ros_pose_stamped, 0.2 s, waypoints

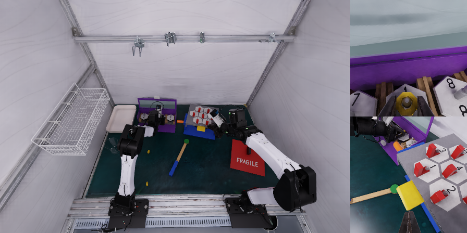R 361 -141 228, 55 60 -58, 74 -68 0, 0. L 596 164 65, 88 -21 -42, -23 -97 0, 22. Camera -133 64 887, 66 -1 -75, -2 -100 0
right_pose: {position: {x: 0.3608, y: -0.1407, z: 0.2284}, orientation: {x: -0.815, y: -0.358, z: -0.418, w: 0.184}}
right_gripper: {position: 0.0004}
left_pose: {position: {x: 0.5960, y: 0.1638, z: 0.0654}, orientation: {x: 0.836, y: -0.099, z: 0.536, w: 0.063}}
left_gripper: {position: 0.0220}

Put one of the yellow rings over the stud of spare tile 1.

right_pose: {position: {x: 0.3603, y: -0.1406, z: 0.2276}, orientation: {x: -0.817, y: -0.357, z: -0.413, w: 0.185}}
right_gripper: {position: 0.0002}
left_pose: {position: {x: 0.5990, y: 0.1627, z: 0.0609}, orientation: {x: 0.834, y: -0.099, z: 0.539, w: 0.061}}
left_gripper: {position: 0.0169}
